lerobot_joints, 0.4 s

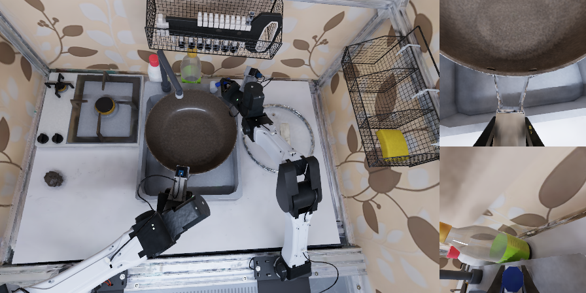R joints 13 136 100 18 -11 48, 645 -114 140, 86 42 -30, 5 -65 -76, 16. L joints -61 87 64 -41 -28 -45, 246 39 149, 60 -10 -80, -16 -99 0, 28. Camera 143 9 862, 32 -13 -94, -4 -99 12
{"right_j1.pos": 13.2, "right_j2.pos": 136.3, "right_j3.pos": 100.2, "right_j4.pos": 18.1, "right_j5.pos": -11.4, "right_j6.pos": 48.4, "right_grip.pos": 17, "left_j1.pos": -60.8, "left_j2.pos": 87.1, "left_j3.pos": 64.0, "left_j4.pos": -41.0, "left_j5.pos": -28.4, "left_j6.pos": -44.5, "left_grip.pos": 30}

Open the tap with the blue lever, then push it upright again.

{"right_j1.pos": 17.9, "right_j2.pos": 136.6, "right_j3.pos": 112.3, "right_j4.pos": -2.9, "right_j5.pos": 2.8, "right_j6.pos": 27.3, "right_grip.pos": 11, "left_j1.pos": -60.7, "left_j2.pos": 87.2, "left_j3.pos": 64.2, "left_j4.pos": -41.3, "left_j5.pos": -30.4, "left_j6.pos": -44.5, "left_grip.pos": 0}
